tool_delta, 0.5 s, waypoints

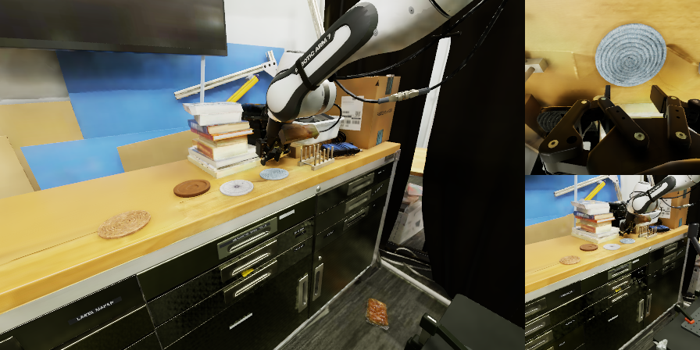R 19 236 703, -23 93 29, -81 -1 -59, 60. Camera 626, -2 38 92, 100 4 0

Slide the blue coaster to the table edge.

R485497510501504501501
